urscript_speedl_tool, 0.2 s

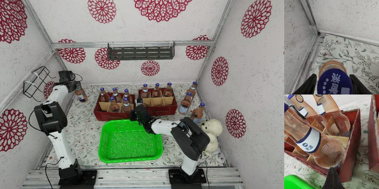R -78 730 496, -52 46 72, 84 44 32, 0. L -524 694 708, -19 70 69, 96 0 26, 58. Camera 865, -1 74 67, 100 1 0

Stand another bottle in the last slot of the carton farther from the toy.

speedl(in_tool([0.000, 0.000, 0.000, 0.00, 0.00, 0.00]), a=5) # right
rq_move(255) # right
speedl(in_tool([-0.002, -0.001, 0.002, 0.00, -0.03, 0.00]), a=5) # left
rq_move(117) # left
